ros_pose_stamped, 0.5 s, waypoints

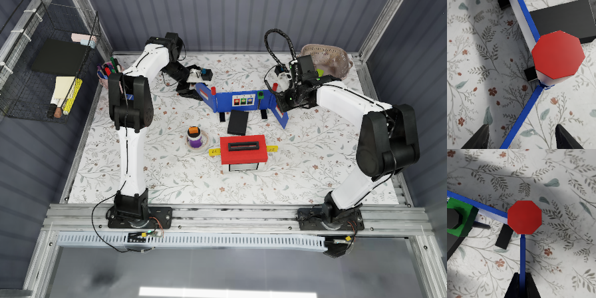R 389 -167 108, 48 23 -85, 43 -90 0, 4. L 456 120 90, -1 -61 -79, -95 26 -19, 60. Camera -196 23 840, 47 2 -88, 1 -100 -1
right_pose: {position: {x: 0.3887, y: -0.1672, z: 0.1077}, orientation: {x: -0.938, y: -0.211, z: -0.269, w: 0.060}}
right_gripper: {position: 0.0036}
left_pose: {position: {x: 0.4559, y: 0.1203, z: 0.0897}, orientation: {x: 0.549, y: -0.770, z: 0.262, w: 0.191}}
left_gripper: {position: 0.0597}

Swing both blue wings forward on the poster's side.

right_pose: {position: {x: 0.3887, y: -0.1672, z: 0.1077}, orientation: {x: -0.938, y: -0.211, z: -0.269, w: 0.059}}
right_gripper: {position: 0.0000}
left_pose: {position: {x: 0.4270, y: 0.1459, z: 0.1046}, orientation: {x: 0.637, y: -0.699, z: 0.254, w: 0.204}}
left_gripper: {position: 0.0602}
